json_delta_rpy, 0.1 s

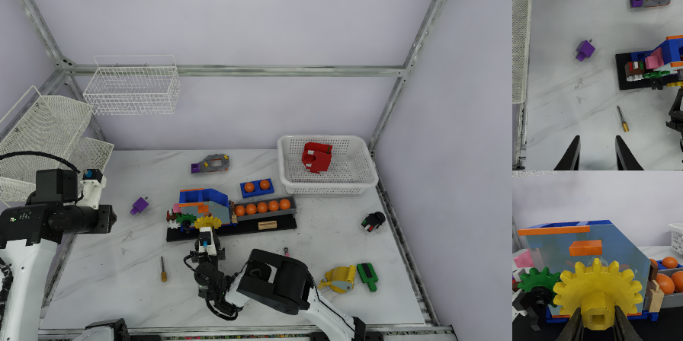R 306 93 98, 99 10 1, 10 -99 -3, 28. L 251 325 269, 52 0 -85, 0 -100 1, 31. Camera -120 -41 891, 65 -2 -76, -2 -100 1

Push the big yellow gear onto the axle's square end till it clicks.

{"right": {"position": {"x": 0.0, "y": -0.1, "z": -0.5}, "rotation": {"roll": -0.1, "pitch": 0.0, "yaw": -0.1}, "grip": 0.00}}
